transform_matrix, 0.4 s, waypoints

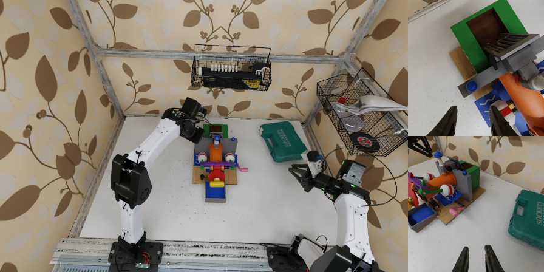R 271 -297 216, 70 59 -41, 64 -76 0, 20. L 433 93 199, 42 -24 -87, -51 -86 -1, 41. Camera -128 51 879, 64 1 -77, 3 -100 1
right matrix: 0.315 0.645 0.696 0.271 0.263 -0.764 0.588 -0.297 0.912 -0.002 -0.411 0.216; gripper: 0.020
left matrix: 0.752 -0.507 0.421 0.433 -0.446 -0.862 -0.240 0.093 0.485 -0.007 -0.875 0.199; gripper: 0.041

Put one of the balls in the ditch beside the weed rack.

right matrix: 0.315 0.645 0.696 0.271 0.263 -0.764 0.589 -0.297 0.912 -0.003 -0.411 0.216
left matrix: 0.747 -0.503 0.435 0.436 -0.440 -0.864 -0.245 0.092 0.499 -0.008 -0.867 0.203; gripper: 0.042
